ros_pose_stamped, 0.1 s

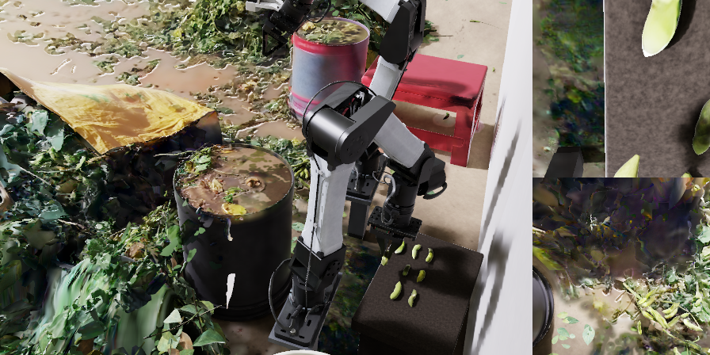R 273 -274 504, 47 0 -88, 0 -100 0, 94. L -115 37 209, 5 9 -99, -100 7 -4, 10. Camera -196 923 1048, 30 -74 -60, -93 -38 0
right_pose: {position: {x: 0.2735, y: -0.2739, z: 0.5037}, orientation: {x: 0.970, y: 0.001, z: 0.244, w: 0.001}}
right_gripper: {position: 0.0944}
left_pose: {position: {x: -0.1152, y: 0.0368, z: 0.2093}, orientation: {x: -0.680, y: 0.731, z: 0.015, w: 0.048}}
left_gripper: {position: 0.0101}

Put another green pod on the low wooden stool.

right_pose: {position: {x: 0.2734, y: -0.2738, z: 0.5038}, orientation: {x: 0.970, y: 0.002, z: 0.244, w: 0.000}}
right_gripper: {position: 0.0946}
left_pose: {position: {x: -0.1284, y: 0.0245, z: 0.1802}, orientation: {x: -0.670, y: 0.742, z: 0.002, w: 0.006}}
left_gripper: {position: 0.0092}
